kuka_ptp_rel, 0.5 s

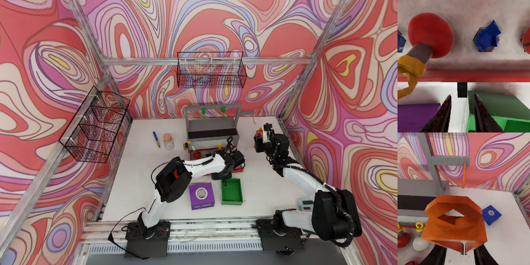R joints 4 73 38 13 -3 -2, 400 -266 191, 91 12 -39, 13 -99 0, 34. L joints -60 122 95 -57 -12 -62, 247 -45 54, 23 2 -97, 6 -100 -1, 33. Camera -140 69 891, 64 -1 -77, -2 -100 -1

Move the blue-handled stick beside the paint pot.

R: GRIP(28.9)
L: PTP_REL {A1 1.06, A2 -16.43, A3 -15.28, A4 9.13, A5 -5.47, A6 12.51}
L: GRIP(33.7)
